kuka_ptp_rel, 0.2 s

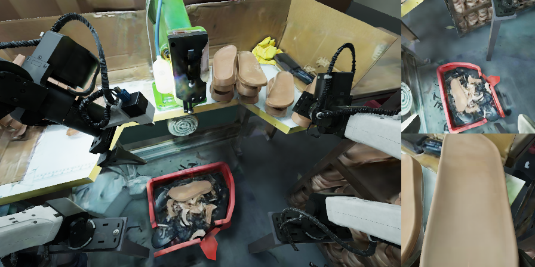R joints -2 65 34 -6 28 24, 322 -400 81, 69 -49 -54, -61 -79 -6, 83. L joints -30 58 63 -66 37 57, 140 114 172, 3 -71 -71, -99 7 -10, 93. Camera -87 3 483, 62 -3 -79, -4 -100 1

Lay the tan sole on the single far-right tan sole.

R: PTP_REL {A1 0.02, A2 1.06, A3 -1.72, A4 2.76, A5 -0.23, A6 0.07}
R: GRIP(55.1)
L: PTP_REL {A1 -0.06, A2 0.07, A3 0.03, A4 0.08, A5 -0.03, A6 -0.07}
L: GRIP(94.0)
